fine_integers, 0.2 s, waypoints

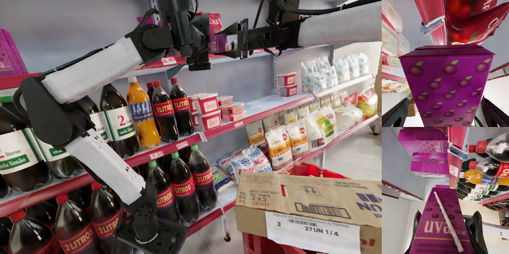R 317 125 905, -21 97 10, 0 10 -100, 45. L 299 165 905, 99 16 2, 0 -11 99, 91. Camera -210 -28 813, 83 48 -28, 45 -88 -19
31651,12530,90522,-14661,-1703,1570,4541,29894,16500,90477,12002,12661,14101,9076

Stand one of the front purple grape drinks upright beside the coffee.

31679,12528,90530,-14666,-1695,1577,1910,29928,16510,90498,12002,12651,14092,5134
